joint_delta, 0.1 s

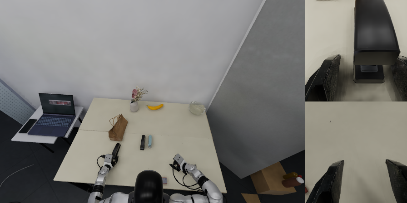R joints -41 -91 60 -17 69 5 23, 268 -154 73, 46 63 -63, 80 -59 -1, 45. L joints 3 51 1 3 -45 14 -11, 303 290 8, 87 -11 -49, -13 -99 0, 53. Camera -59 -4 1057, 68 2 -74, 5 -100 2

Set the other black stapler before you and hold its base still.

R500500500500500500500501 L500500500500500501500501
